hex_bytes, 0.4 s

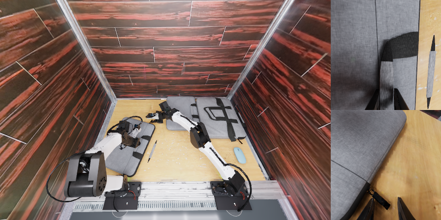R -114 778 520, -78 62 10, -14 -32 94, 36. L -202 755 303, 31 93 19, 91 -23 -34, 18. Camera 801, 0 78 63, 100 1 0

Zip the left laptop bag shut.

8277967C880F7F6805BFB7CE81B8217E181D82DFFF
